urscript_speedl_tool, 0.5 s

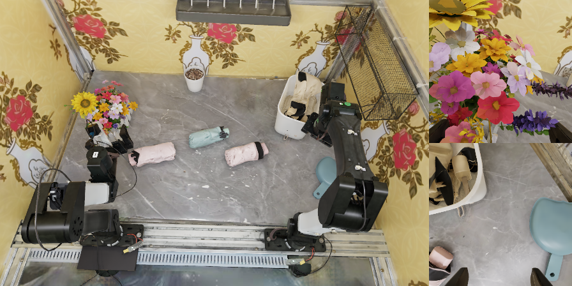R 368 740 492, 20 92 33, 81 3 -59, 56. L -344 782 521, -15 11 98, 96 -20 17, 91. Camera 927, 2 85 52, 100 -3 0

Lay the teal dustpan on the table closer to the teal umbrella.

speedl(in_tool([-0.089, 0.079, 0.013, -0.03, -0.05, 0.04]), a=5) # right
rq_move(97) # right
speedl(in_tool([0.000, 0.000, 0.000, 0.00, 0.00, 0.00]), a=5) # left
rq_move(0) # left
